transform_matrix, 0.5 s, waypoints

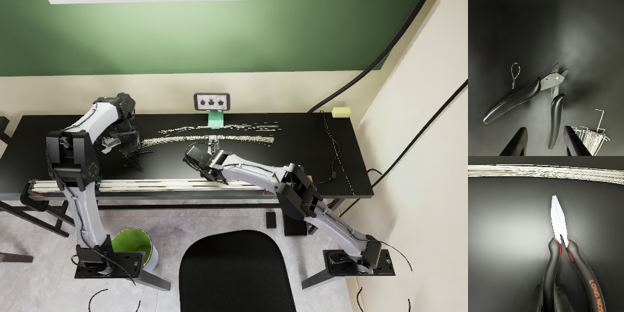R 356 66 15, 60 1 -80, 4 -100 1, 12. L 408 380 36, -6 0 -100, 97 25 -5, 37. Camera -141 -15 909, 51 1 -86, -1 -100 -2
right matrix: 0.801 0.039 0.598 0.356 0.039 -0.999 0.012 0.066 0.598 0.014 -0.801 0.015; gripper: 0.012
left matrix: -0.251 0.966 -0.056 0.408 0.968 0.251 0.003 0.380 0.017 -0.053 -0.998 0.036; gripper: 0.037

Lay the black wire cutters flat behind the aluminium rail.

right matrix: 0.813 0.036 0.582 0.355 0.037 -0.999 0.009 0.065 0.582 0.014 -0.813 0.012; gripper: 0.000
left matrix: -0.251 0.968 -0.010 0.420 0.968 0.251 0.001 0.380 0.003 -0.009 -1.000 0.008; gripper: 0.038
